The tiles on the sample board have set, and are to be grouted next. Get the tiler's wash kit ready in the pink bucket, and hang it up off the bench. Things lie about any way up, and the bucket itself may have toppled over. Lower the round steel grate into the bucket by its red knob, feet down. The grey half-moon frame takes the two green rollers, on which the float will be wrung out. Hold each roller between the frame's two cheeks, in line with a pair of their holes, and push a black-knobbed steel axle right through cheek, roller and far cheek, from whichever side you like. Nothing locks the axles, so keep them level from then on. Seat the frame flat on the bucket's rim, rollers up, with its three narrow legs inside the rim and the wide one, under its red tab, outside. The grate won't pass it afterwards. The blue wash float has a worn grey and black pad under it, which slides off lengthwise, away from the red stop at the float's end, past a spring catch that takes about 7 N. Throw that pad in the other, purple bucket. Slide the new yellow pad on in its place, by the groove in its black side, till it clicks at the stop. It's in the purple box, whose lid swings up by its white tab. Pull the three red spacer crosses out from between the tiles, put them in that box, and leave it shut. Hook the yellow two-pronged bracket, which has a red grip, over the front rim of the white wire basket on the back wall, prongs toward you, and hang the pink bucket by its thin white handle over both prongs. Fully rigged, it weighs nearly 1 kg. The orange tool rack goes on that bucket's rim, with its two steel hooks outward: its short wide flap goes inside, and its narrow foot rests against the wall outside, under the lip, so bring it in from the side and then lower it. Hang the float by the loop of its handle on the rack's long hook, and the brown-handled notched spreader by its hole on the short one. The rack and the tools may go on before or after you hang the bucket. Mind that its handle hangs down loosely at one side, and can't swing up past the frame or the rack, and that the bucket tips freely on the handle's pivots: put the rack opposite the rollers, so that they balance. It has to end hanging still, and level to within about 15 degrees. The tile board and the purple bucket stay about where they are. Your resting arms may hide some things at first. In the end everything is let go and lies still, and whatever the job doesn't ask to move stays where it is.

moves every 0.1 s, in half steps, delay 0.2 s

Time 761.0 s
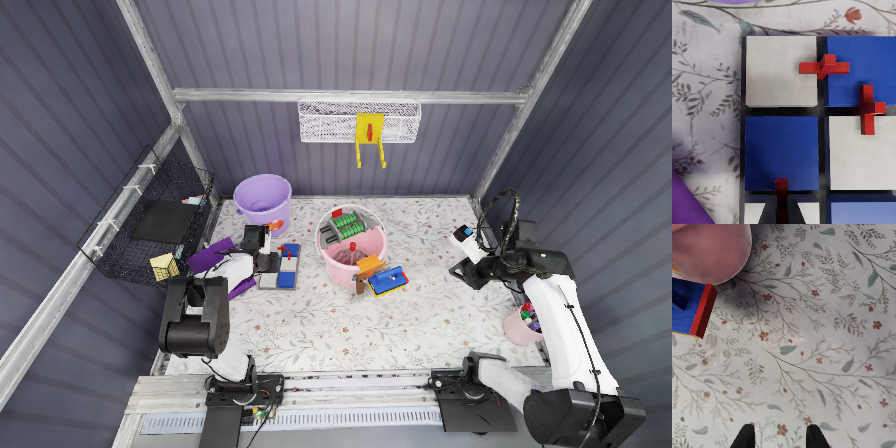C550 R582666350464582546581503559028 L442704379499586551600502500006

L433464463494492531495
L424476464496492535495
L418480466496492540495
L427482473500492536495
L425494466498492539495
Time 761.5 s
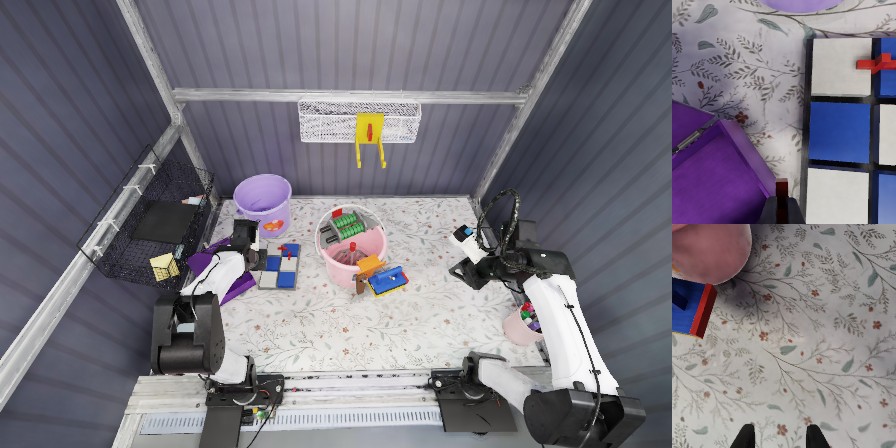C550 R582666350464582546581503559028 L431696374482585549598518506006

L419506464498492542495
L434504474500494533495
L439508480501494531495
L442508490504494531495
L455508493506496525495
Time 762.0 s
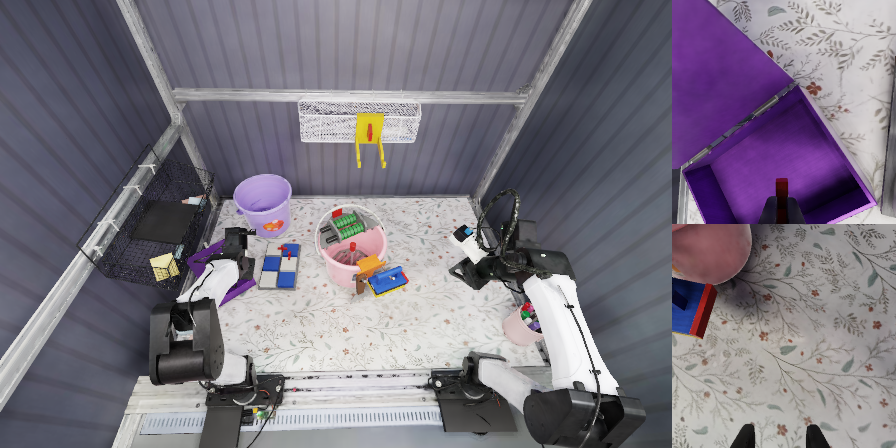C550 R582666350464582546581503559028 L418698367462582543592537510006

L464514494505496519495
L472518501506498515495
L479528501506498512495
L484534500504500508495
L489522504505500507495
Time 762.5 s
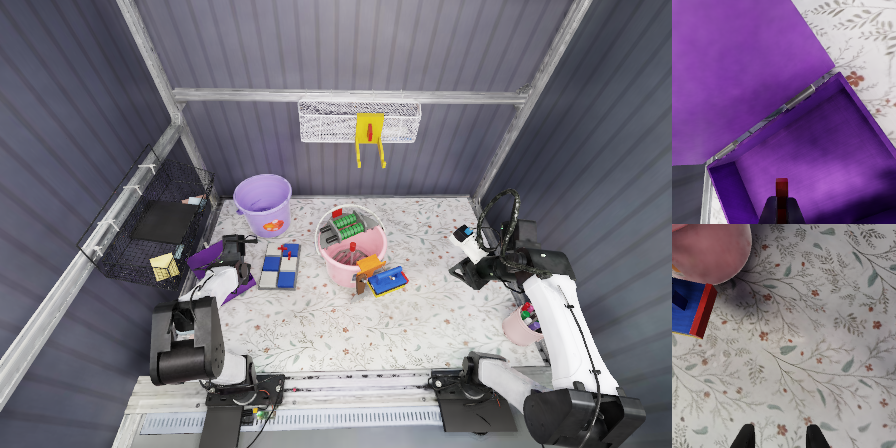C550 R582666350464582546581503559028 L412702365452577542587547512006

L491516508505500507495
L491512508506500505495
L492518504
L494520498
L494518501
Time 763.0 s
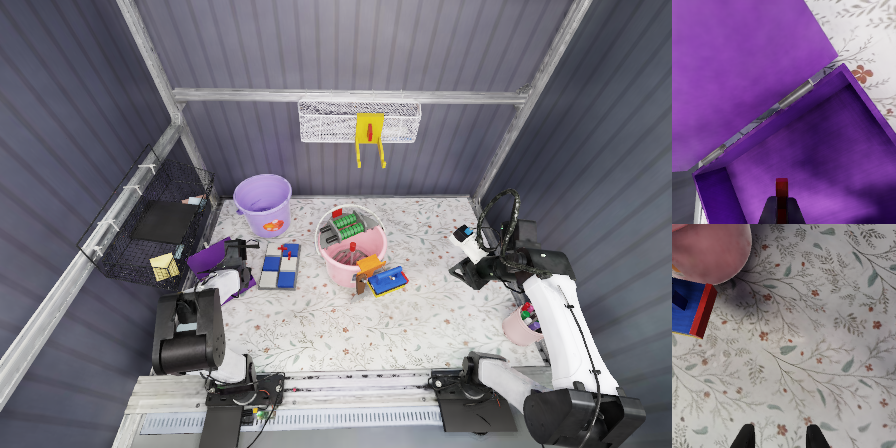C550 R582666350464582546581503559028 L411707366451576543586549512006

L494514501
L493510499
L495510496500500503495
L495508496
L495506496
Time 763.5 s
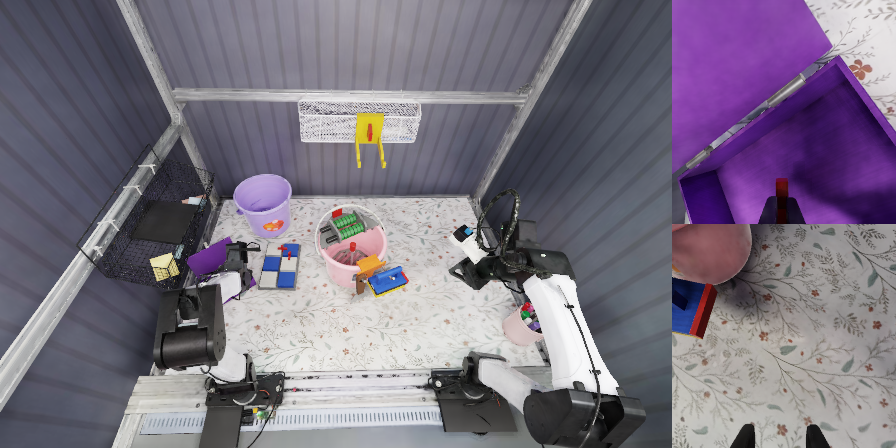C550 R582666350464582546581503559028 L411710366451576543586549512006

L495504496
L494502498
L495504496
L494504498
L494502498
L494502498
L494502498
L494502498
L494502498
L494502498
L494502498
L495502496
L497502498
L498502499
